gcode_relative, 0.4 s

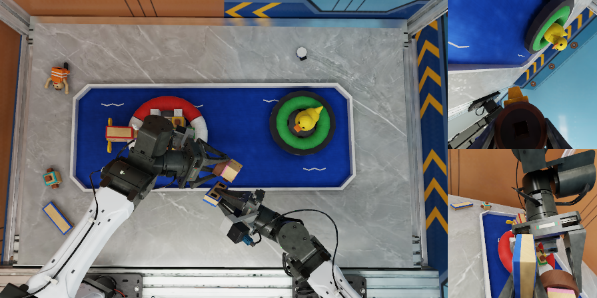R 262 -3 189, 46 88 -11, 83 -39 39, 15. L 331 -1 161, -1 -87 -50, 65 -38 65, 51. Camera 301 -10 860, 10 -1 -100, 1 -100 1

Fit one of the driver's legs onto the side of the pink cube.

T1 G91 G1 X1.6 Y-1.2 Z0.4 A-2.5 B-0.4 C-1.4 S0.0
T2 G91 G1 X-0.2 Y-0.1 Z0.1 A0.2 B0.1 C-0.1 S10.1
